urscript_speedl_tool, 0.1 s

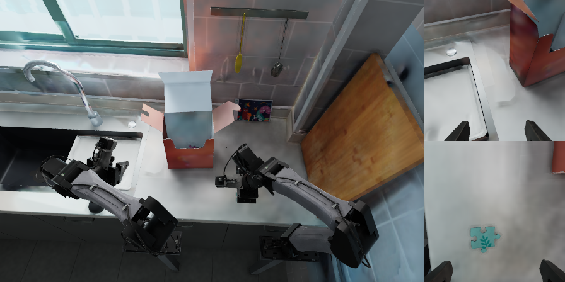R 120 850 350, -22 95 21, 1 -21 98, 85. L -299 736 390, 29 58 76, 93 -1 -35, 53. Camera 967, 2 84 54, 100 -2 0

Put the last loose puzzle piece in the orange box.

speedl(in_tool([-0.076, -0.034, 0.087, 0.20, -0.12, 0.18]), a=5) # right
rq_move(17) # right
speedl(in_tool([0.000, 0.000, 0.000, 0.00, 0.00, 0.00]), a=5) # left
rq_move(108) # left
